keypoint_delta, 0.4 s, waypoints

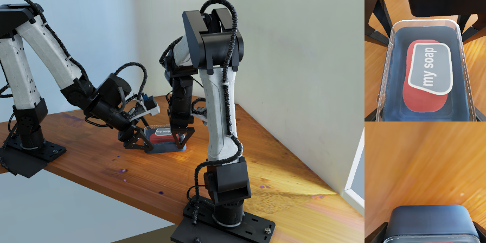R -16 549 848, -8 100 -3, 13 -2 -99, 86. L -106 546 836, 73 67 10, 12 2 -99, 84. Camera 571, 0 50 86, 100 1 0

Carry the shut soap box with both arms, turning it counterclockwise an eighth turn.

R480446516485495497504503515 L483444498502507534483499516
